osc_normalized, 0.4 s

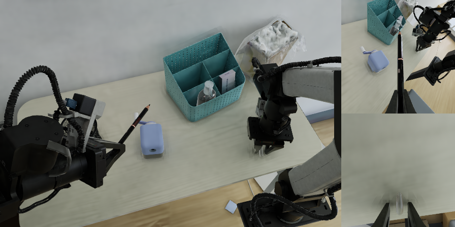R 161 -316 15, -17 6 -98, -31 -95 0, 24. L 146 37 218, 38 -75 -54, -65 -63 43, 7. Camera -119 1 739, 52 -13 -85, -23 -97 1

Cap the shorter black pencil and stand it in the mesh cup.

[0.001, 0.004, 0.001, 0.000, 0.003, -0.002, 0.48, 0.003, 0.007, 0.002, -0.005, -0.010, 0.003, 1.00]
